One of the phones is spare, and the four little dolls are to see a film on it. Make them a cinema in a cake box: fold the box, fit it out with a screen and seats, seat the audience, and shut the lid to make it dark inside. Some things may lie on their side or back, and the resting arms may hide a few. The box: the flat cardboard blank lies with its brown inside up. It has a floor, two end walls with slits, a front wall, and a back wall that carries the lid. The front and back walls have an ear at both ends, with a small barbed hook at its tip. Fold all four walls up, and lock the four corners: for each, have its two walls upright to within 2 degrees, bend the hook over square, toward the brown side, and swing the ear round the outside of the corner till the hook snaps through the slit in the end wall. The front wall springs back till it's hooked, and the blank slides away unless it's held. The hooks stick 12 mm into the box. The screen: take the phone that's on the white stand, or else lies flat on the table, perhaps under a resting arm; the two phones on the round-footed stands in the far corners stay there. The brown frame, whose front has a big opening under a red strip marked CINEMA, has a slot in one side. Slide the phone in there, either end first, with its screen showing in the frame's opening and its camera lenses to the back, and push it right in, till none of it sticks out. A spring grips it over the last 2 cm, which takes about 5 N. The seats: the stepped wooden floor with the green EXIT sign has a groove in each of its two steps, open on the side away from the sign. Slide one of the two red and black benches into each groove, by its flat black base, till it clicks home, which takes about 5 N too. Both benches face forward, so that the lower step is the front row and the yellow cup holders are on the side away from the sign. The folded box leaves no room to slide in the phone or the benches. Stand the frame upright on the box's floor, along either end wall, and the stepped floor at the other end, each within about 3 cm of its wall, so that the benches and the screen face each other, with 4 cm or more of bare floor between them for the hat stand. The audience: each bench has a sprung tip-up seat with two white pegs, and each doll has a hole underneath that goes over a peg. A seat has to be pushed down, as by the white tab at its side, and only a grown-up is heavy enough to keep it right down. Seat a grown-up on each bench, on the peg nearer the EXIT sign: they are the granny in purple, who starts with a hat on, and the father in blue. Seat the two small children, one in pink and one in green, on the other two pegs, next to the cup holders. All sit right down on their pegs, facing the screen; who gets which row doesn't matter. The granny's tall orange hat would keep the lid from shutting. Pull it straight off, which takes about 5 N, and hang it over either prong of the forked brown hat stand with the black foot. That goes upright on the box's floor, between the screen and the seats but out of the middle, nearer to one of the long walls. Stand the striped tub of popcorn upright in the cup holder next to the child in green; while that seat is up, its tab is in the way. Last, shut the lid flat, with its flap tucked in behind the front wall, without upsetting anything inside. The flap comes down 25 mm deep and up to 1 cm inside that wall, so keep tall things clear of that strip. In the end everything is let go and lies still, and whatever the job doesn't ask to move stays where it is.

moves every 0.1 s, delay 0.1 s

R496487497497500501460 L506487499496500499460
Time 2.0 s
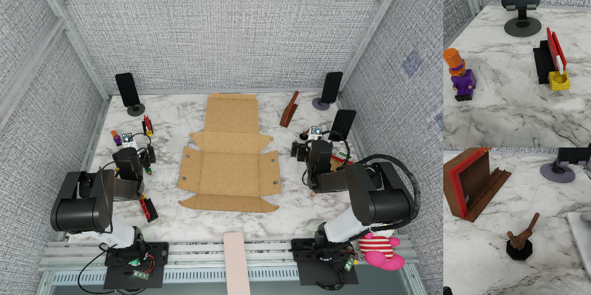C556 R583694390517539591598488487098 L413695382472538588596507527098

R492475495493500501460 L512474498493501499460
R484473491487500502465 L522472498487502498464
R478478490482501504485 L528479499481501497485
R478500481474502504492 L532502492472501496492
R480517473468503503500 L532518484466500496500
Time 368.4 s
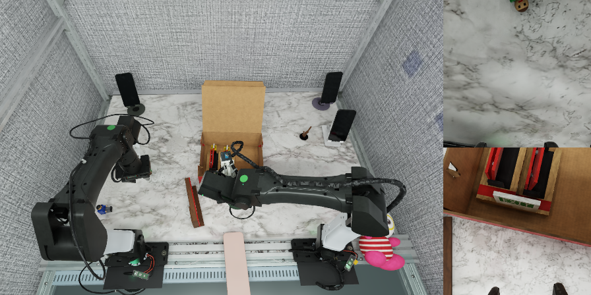C556 R503681337490582557598498519043 L431681341500600500598500522038

R542497514505502501540 L535504487499496500500
R533495513505501501520 L528503489499496500500
R531495513505501502510 L527503489499495500500
R533498513504501501500 L530503489499495500500
R541499514504501500500 L535504488499495500500
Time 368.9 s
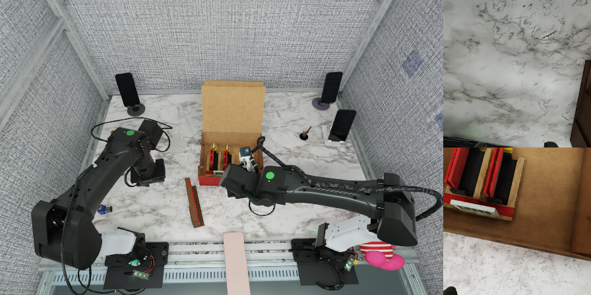C556 R518680341491580559599499516091 L444682337499600500598501522038

R533498511504500501500 L528504490499495500500
R531498510503499501500 L527505490499494500500
R532500510503499500500 L530505490499494500500
R537501512503500500500 L535506489498496500500
R529501509 L528505492498495500500
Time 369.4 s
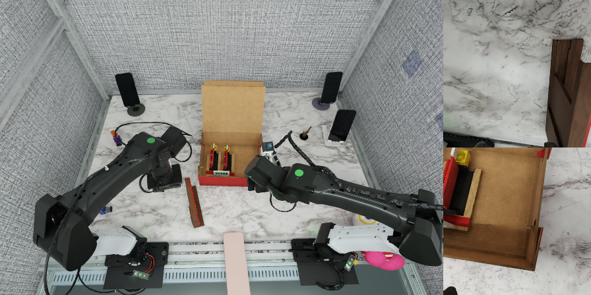C556 R534678345494578562599498512091 L457682332500600500598500521038

R528501509503498501500 L529503494499495500500
R530502510503498500500 L533500494500495499500
R536502511 L539499493501496499500
R526500509503498500500 L532499495501496499500
R524500509503496500500 L518499498500495499500
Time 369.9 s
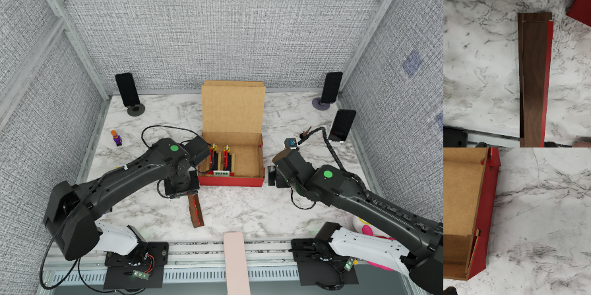C556 R551677349498576564600498506091 L470684328499600499598501521038

R526502510503496500500 L507499501500495499500
R534502513503497500500 L502498501500496500500
R524500511503496501500 L502498501
R520499514504494501500 L502498501
R520499517504493501500 L502498501
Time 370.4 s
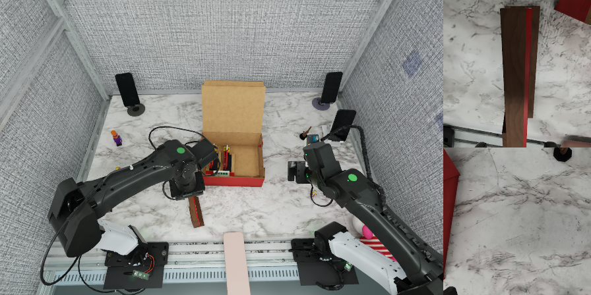C556 R566676352501576565600497502091 L472684328499600500597501525038

R528499521504495501500
R519497519505494501500
R514496524506492501500
R513495531507491501500
R520492537507494501500
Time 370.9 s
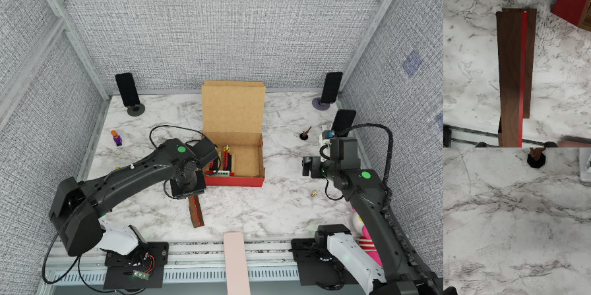C556 R580677357502576565600498499092 L473684328500600500597500526038

R515489534508494500500
R513481539511494500500
R514476543513495500500
R520476549513496500500
R516480542512497500500
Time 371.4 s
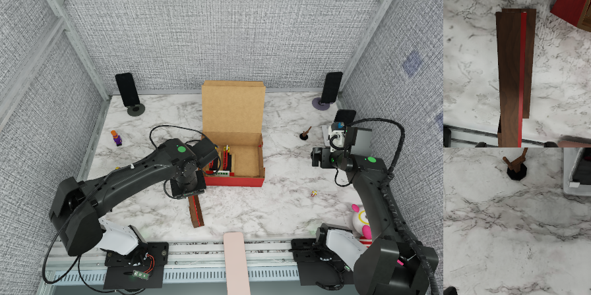C556 R589678366502577564600499498092 L473684328500600500597500526038

R516481541511496500500
R517479542512497500500
R523478547512498499500
R518480540511498499500
R517481540511497499500
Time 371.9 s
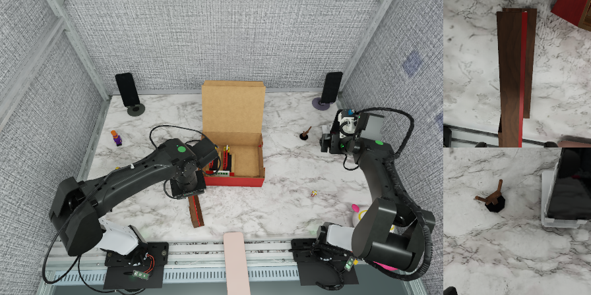C556 R600676380503575567600499496092 L473684328500600500597500526038

R519480542510498499500
R523481546510498499500
R519482539510498499500
R516483534510498499500
R513484530509498499500
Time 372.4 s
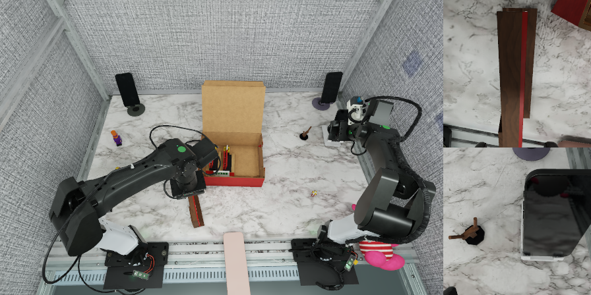C556 R608674391504573569600500495092 L473684328500600500597500526038

R512484530509498499500
R511485527508498499500
R509486523508498499500
R507486521508498499500
R506487519508498499500
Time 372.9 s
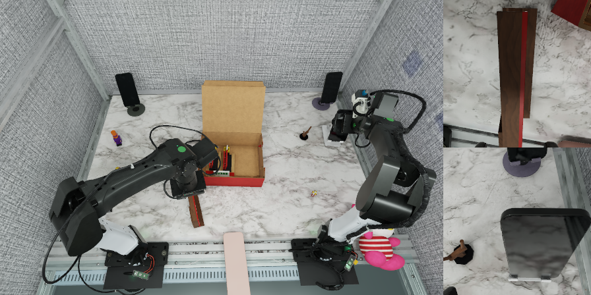C556 R613673398505571570600500494092 L473684328500600500597500526038

R506488518507498499500
R506488518507498499500
R506488518507498499500
R504489516507498499500
R503489514507498499500
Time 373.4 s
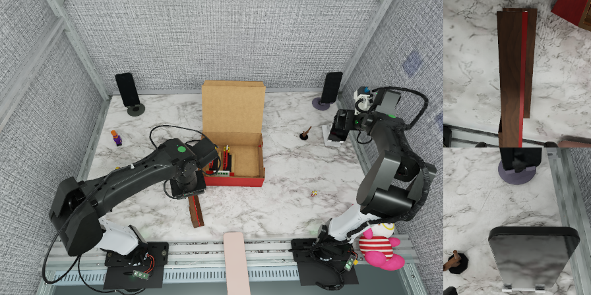C556 R615672400505570571600500493092 L473684328500600500597500526038

R502489512507498499500
R501488512507498499500
R501488511507498499500
R501489511507498499500
R501489511507498499500
R501490510506498499500
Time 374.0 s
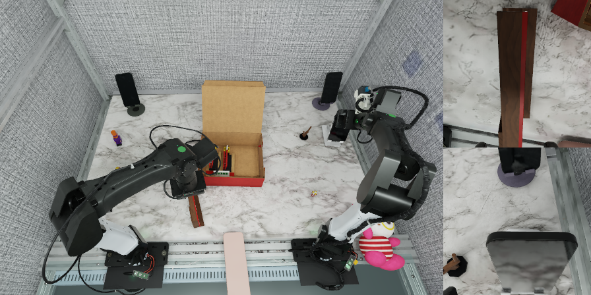C556 R616672401505569572600500494092 L473684328500600500597500526038

R501493507504498500500
R500496504
R500498502
hold
hold
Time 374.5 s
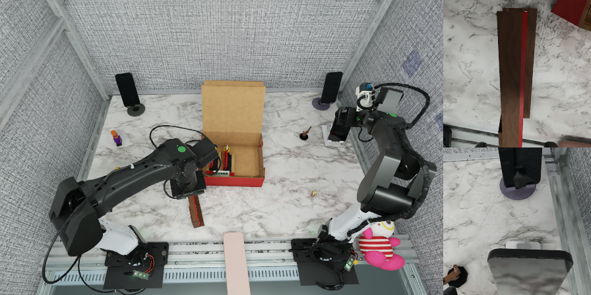C556 R616669404504566575600500496092 L473684328500600500597500526038

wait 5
R500502499
R500502499
R500502498 L499508500
R500501498 L498515501
R500501499 L498520501
L497519500
L498517501
L499515502500501499500
